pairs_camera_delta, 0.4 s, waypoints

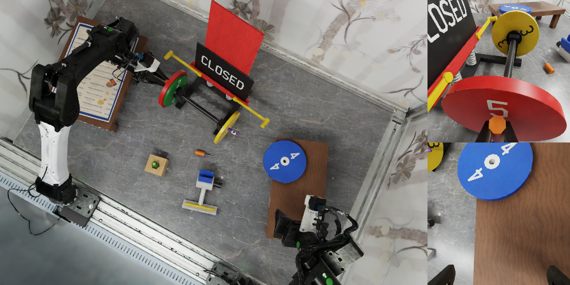R 219 201 848, -9 -43 90, 97 16 17, 88. L -153 -190 972, 84 47 25, -44 88 -18, 14. Camera 1022, -1 -18 -98

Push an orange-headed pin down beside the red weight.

R: position x=-5 y=-21 z=+3 rotation rx=-4.6 ry=+17.0 rz=-1.8 grip=+1 | L: position x=-9 y=-5 z=-25 rotation rx=+0.1 ry=-0.3 rz=+0.3 grip=+14
